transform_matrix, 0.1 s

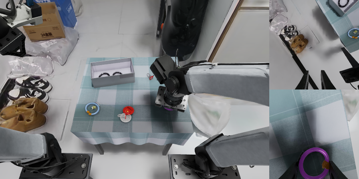R 221 -145 40, 30 -8 -95, -26 -97 0, 54. L 243 311 279, 32 11 -94, -53 -80 -27, 23. Camera -107 -19 571, 60 1 -80, 1 -100 0
right matrix: 0.917 -0.260 0.304 0.221 -0.247 -0.966 -0.081 -0.145 0.314 0.000 -0.949 0.040; gripper: 0.054
left matrix: 0.786 -0.531 0.317 0.243 -0.587 -0.803 0.109 0.311 0.197 -0.271 -0.942 0.279; gripper: 0.023

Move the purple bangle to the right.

right matrix: 0.913 -0.261 0.314 0.224 -0.240 -0.965 -0.106 -0.154 0.331 0.021 -0.944 0.032; gripper: 0.050
left matrix: 0.786 -0.531 0.317 0.243 -0.587 -0.802 0.109 0.311 0.197 -0.272 -0.942 0.279
